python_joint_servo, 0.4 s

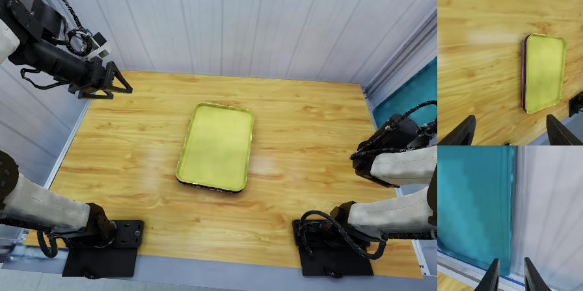R joints -27 87 15 54 47 13, 230 -565 113, 25 -95 -21, -97 -25 0, 27. L joints 6 95 91 -79 31 11, 326 260 214, 18 -51 -84, -17 -86 48, 76. Camera -33 0 615, 45 0 -89, 0 -100 0
right.servo_j([-0.468, 1.518, 0.270, 0.938, 0.828, 0.230])
right.gripper.move(0.027)
left.servo_j([0.112, 1.650, 1.596, -1.379, 0.546, 0.200])
left.gripper.move(0.076)

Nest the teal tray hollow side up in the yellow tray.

right.servo_j([-0.468, 1.522, 0.280, 0.943, 0.828, 0.233])
right.gripper.move(0.025)
